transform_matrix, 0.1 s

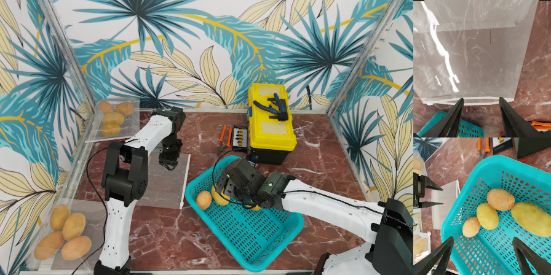R 262 -38 140, 50 26 -82, -19 -90 -40, 93. L 413 174 62, -2 0 -100, 99 -14 -2, 58. Camera -118 68 875, 63 -3 -78, -1 -100 3
right matrix: 0.844 -0.190 0.502 0.262 -0.357 -0.897 0.260 -0.038 0.401 -0.398 -0.825 0.140; gripper: 0.093
left matrix: 0.145 0.989 -0.015 0.413 0.989 -0.145 0.001 0.174 -0.001 -0.015 -1.000 0.062; gripper: 0.058

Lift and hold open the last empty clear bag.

right matrix: 0.843 -0.192 0.502 0.262 -0.358 -0.897 0.259 -0.039 0.401 -0.398 -0.825 0.140
left matrix: 0.120 0.993 -0.022 0.410 0.993 -0.120 0.000 0.163 -0.003 -0.022 -1.000 0.037
